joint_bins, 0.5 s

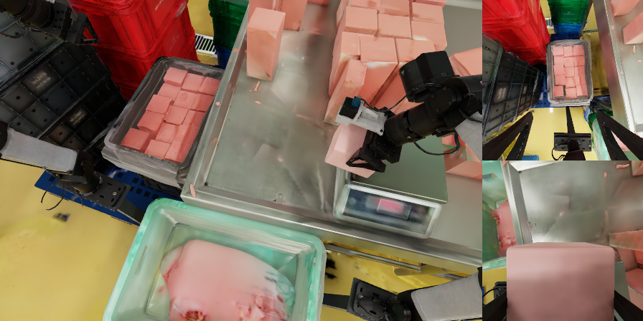R joints 30 99 100 -78 -21 -54, 277 -209 183, -1 41 -91, 100 -5 -4, 86. L joints 14 76 98 -84 6 11, 270 490 278, 48 2 -88, 2 -100 -1, 94. Camera -81 -73 705, 40 16 -90, 37 -93 0

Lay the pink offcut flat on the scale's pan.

82 134 134 113 121 96 215 128 128 128 128 128 128 255
